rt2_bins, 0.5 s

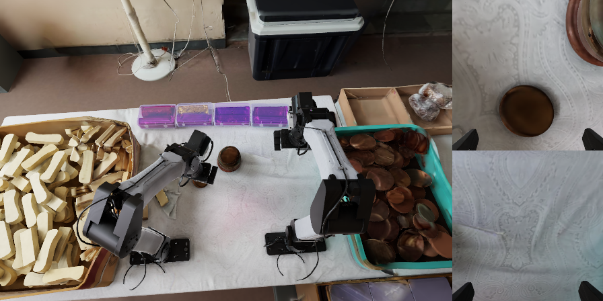R 308 -248 132, 21 -3 -98, -7 -100 2, 94. L 252 88 54, 17 -8 -98, -32 -95 2, 94. Camera -86 -7 872, 47 -1 -88, -6 -100 -2

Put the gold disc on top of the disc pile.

0 128 128 128 128 127 128 1 129 128 128 128 128 128 1
